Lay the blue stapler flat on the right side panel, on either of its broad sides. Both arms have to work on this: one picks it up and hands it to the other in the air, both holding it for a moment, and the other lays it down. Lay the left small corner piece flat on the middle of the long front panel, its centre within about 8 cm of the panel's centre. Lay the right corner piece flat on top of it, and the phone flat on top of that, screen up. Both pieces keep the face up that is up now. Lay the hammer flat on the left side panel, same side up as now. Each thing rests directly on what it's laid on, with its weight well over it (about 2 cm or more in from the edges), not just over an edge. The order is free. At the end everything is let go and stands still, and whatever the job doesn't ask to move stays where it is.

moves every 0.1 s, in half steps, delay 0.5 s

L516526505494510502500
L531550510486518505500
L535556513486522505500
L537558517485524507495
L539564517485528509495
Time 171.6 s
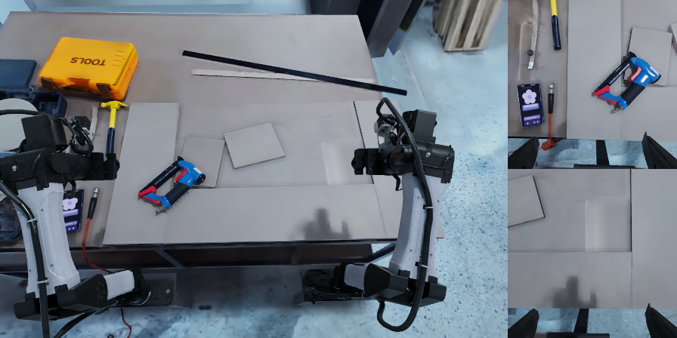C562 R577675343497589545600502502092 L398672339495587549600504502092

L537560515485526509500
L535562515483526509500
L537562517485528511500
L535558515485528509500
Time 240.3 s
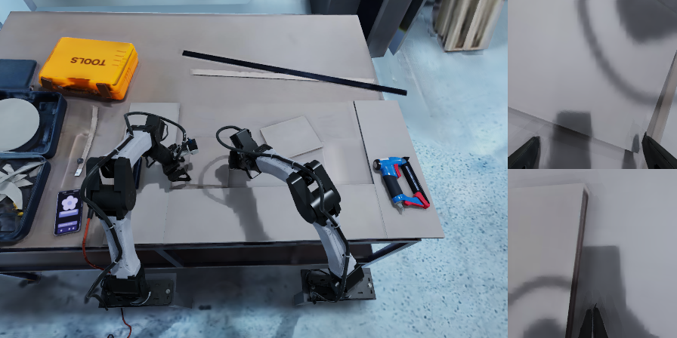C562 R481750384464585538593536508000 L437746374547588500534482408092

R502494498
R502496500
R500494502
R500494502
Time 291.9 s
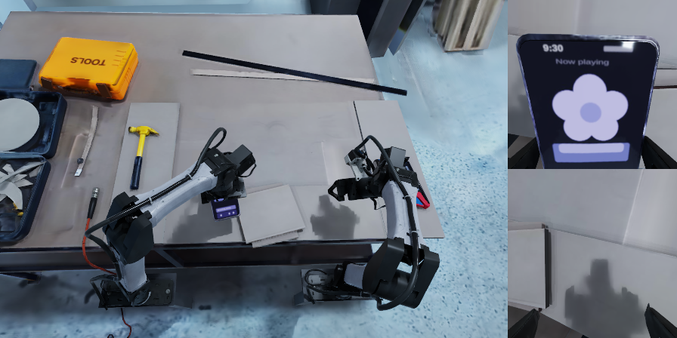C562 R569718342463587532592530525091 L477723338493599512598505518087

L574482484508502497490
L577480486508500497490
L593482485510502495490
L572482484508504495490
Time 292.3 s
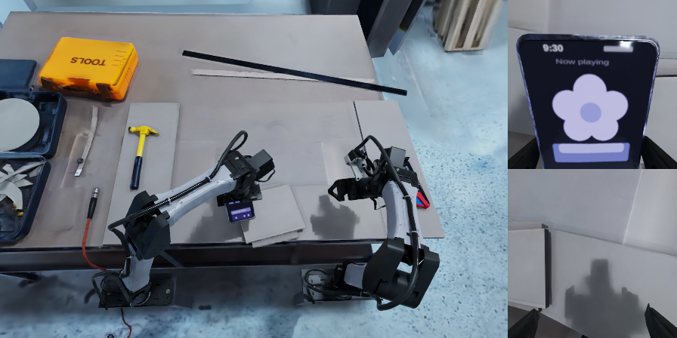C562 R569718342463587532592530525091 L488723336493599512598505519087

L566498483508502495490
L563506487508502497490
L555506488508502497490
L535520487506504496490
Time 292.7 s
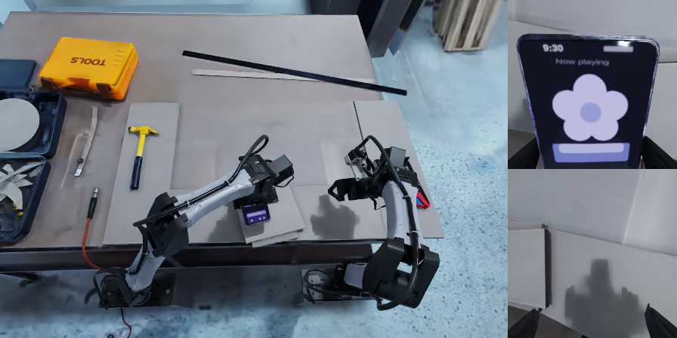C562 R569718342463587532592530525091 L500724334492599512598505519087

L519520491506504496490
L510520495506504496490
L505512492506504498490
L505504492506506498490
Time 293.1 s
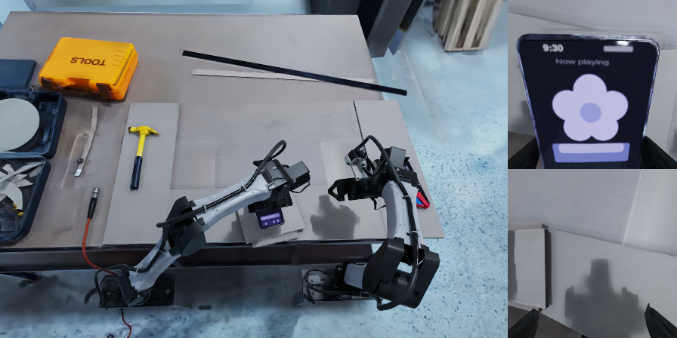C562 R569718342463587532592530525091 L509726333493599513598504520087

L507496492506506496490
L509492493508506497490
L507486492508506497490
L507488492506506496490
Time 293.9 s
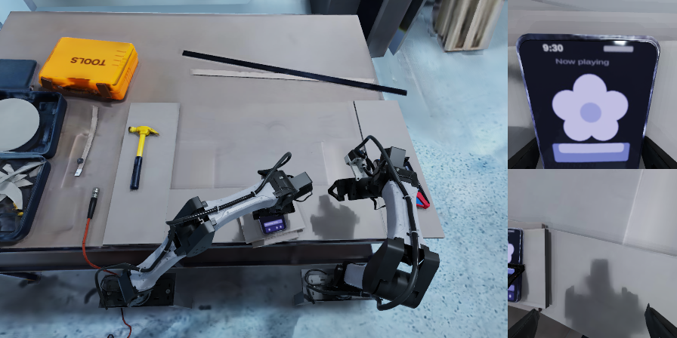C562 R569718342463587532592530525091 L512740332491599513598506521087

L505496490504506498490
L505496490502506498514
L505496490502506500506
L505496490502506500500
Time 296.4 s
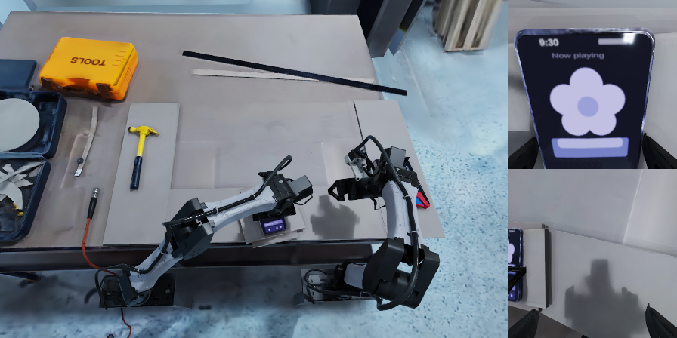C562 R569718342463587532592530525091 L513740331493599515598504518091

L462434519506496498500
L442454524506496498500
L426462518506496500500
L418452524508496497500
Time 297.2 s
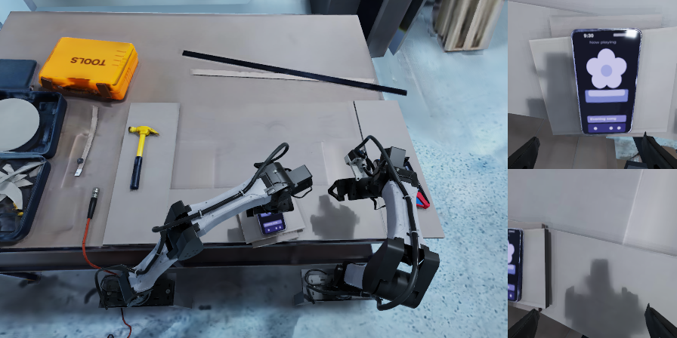C562 R569718342463587532592530525091 L507720327492599512598506516091

L448482518506498500500
L450482520506498500500
L454480520508496499500
L462480519508496497500
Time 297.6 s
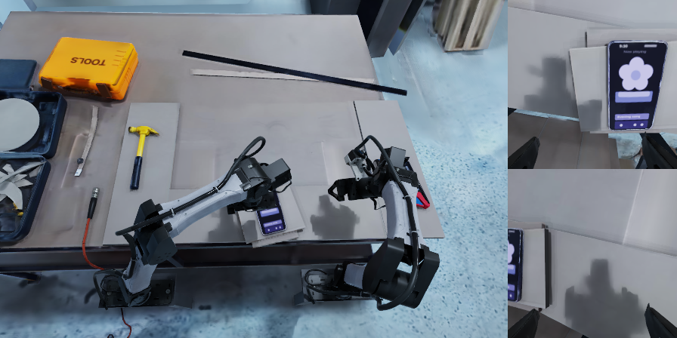C562 R569718342463587532592530525091 L494714327494599513598504517091

L467482517508496499500
L470484520508496499500
L472486520508496499500
L472486520506496498500
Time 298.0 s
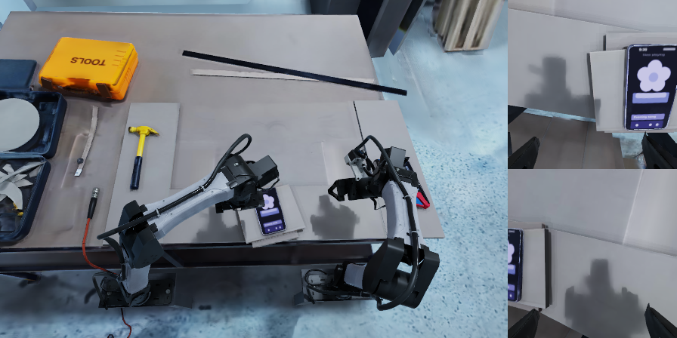C562 R569718342463587532592530525091 L487713327493599512599505516091

L472486520506494500500
L476486518506494500500
L481490517506494500500
L483490515506496500500
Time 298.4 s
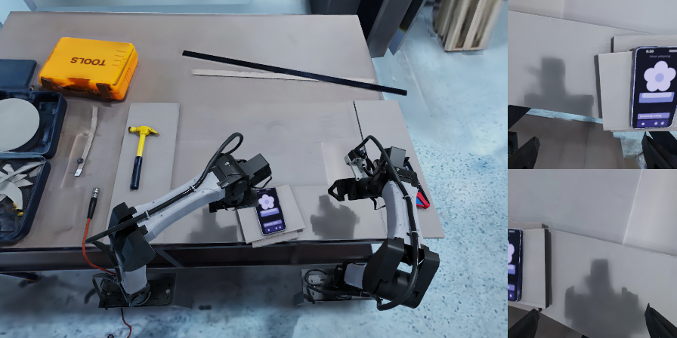C562 R569718342463587532592530525091 L483711327494599513599504516091

L483490515506496500500
L485490517506494500500
L485490517508494501500
L489492515506494500500
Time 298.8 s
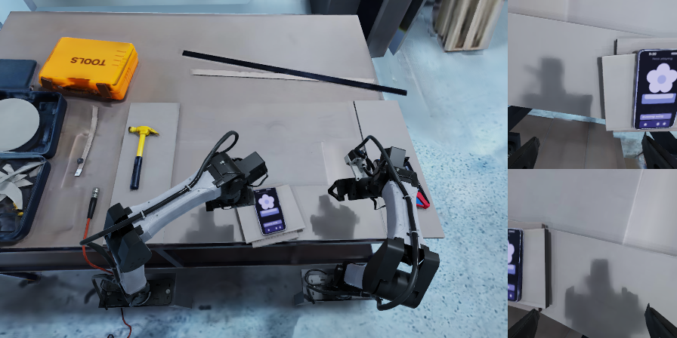C562 R569718342463587532592530525091 L481710328495599513599503516091

L491494511506496500500
L495498510
L498498506
hold
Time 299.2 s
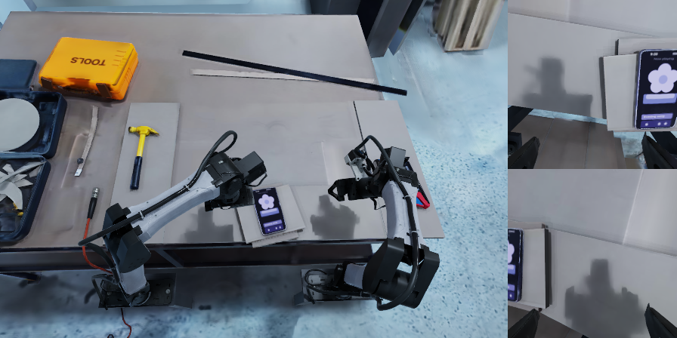C562 R569718342463587532592530525091 L480710328495599513599503516091

hold
hold
hold
hold
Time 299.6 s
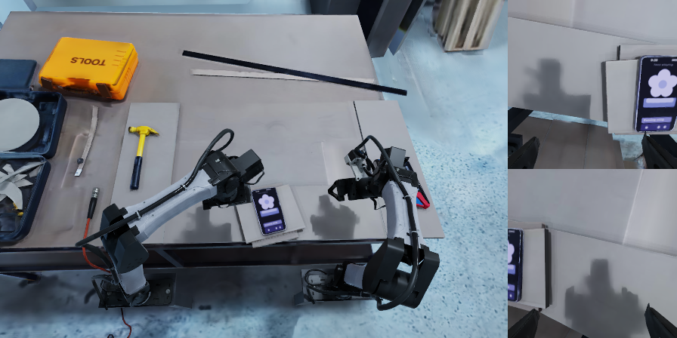C562 R569718342463587532592530525091 L479709329494599515598503517091

hold
hold
hold
hold
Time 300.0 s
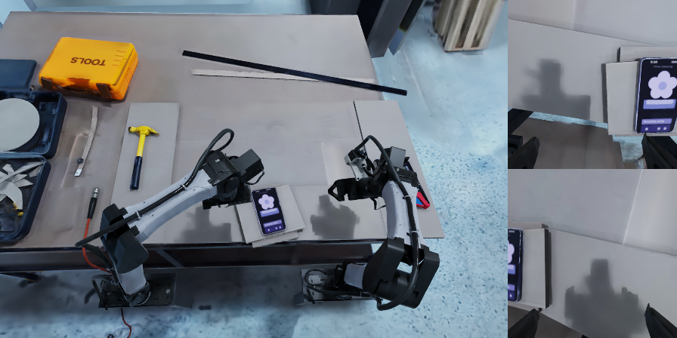C562 R569718342463587532592530525091 L479709330494599515598503518091

hold
hold
hold
hold
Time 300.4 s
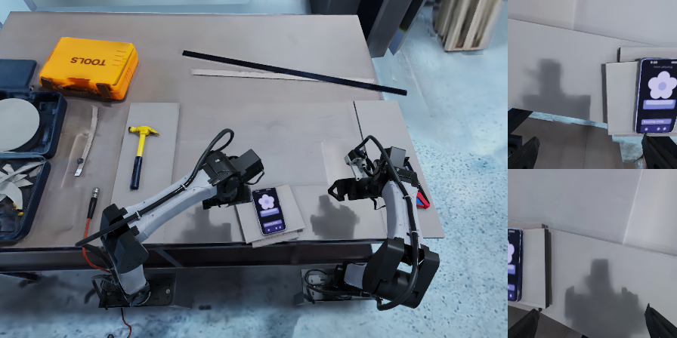C562 R569718342463587532592530525091 L479709330494599515598503518091

hold
hold
hold
hold
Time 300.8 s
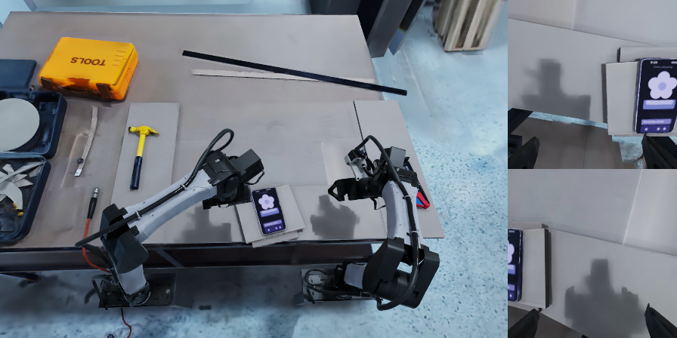C562 R569718342463587532592530525091 L479709330494599515598503518091

done
